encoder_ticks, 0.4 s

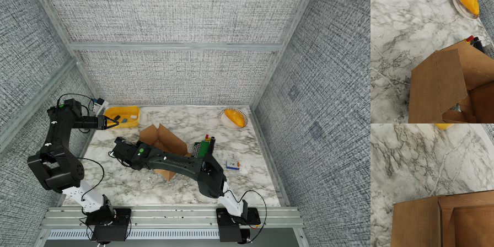R joints 71 124 116 -48 39 -1, 271 166 199, 73 21 -66, 64 -56 53, 3. L joints 21 100 95 -77 60 36, 365 286 273, 37 -78 -51, -49 -63 60, 0. Camera -125 -52 873, 63 -1 -78, 0 -100 0
2855,3457,3366,1498,2487,2040,3,2288,3181,3134,1167,2725,2456,0

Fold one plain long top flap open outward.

2868,3470,3317,1573,2553,2012,0,2217,3128,3039,1342,2679,2301,0
